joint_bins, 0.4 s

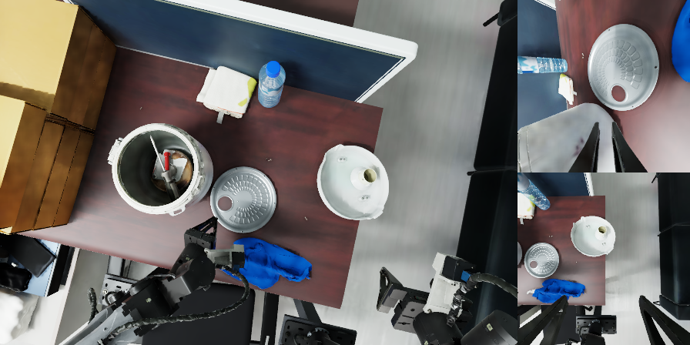R joints -14 77 98 -84 -7 -11, 274 -307 306, 46 1 -89, -1 -100 -2, 93. L joints -44 68 32 -13 -21 55, 263 91 99, 69 -17 -70, -71 -5 -70, 18. Camera 375 6 836, 6 0 -100, 22 -97 1

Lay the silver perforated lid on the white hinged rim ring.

128 128 128 128 128 128 255 113 137 110 144 123 149 48
